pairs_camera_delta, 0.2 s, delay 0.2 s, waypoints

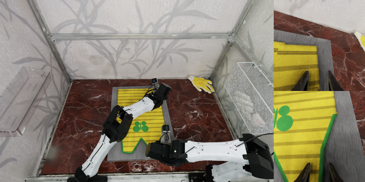R 127 277 799, -6 3 100, 100 5 6, 33. L 149 14 1020, 18 -23 96, 94 -25 -23, 33. Camera 897, 0 -65 -76

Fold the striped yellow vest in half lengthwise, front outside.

R: position x=+1 y=+0 z=+0 rotation rx=+0.0 ry=-0.3 rz=-0.7 grip=-5 | L: position x=-1 y=+3 z=+1 rotation rx=-1.1 ry=-0.1 rz=+0.6 grip=-5
